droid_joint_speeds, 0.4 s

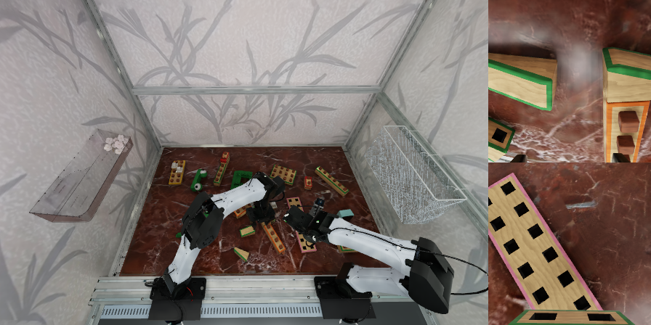R joints 49 71 43 -53 33 74, 208 -205 99, 50 -26 -83, -46 -89 0, 63. L joints -51 122 102 -78 9 -70, 217 -5 82, -21 0 -98, 33 -94 -7, 51. Camera -116 56 886, 64 0 -77, -1 -100 -1

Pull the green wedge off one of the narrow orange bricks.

[-0.75, 0.85, 0.34, 0.41, 0.04, 0.28, 0.77, 0.00, 0.00, -0.01, 0.01, 0.00, 0.00, 0.44]
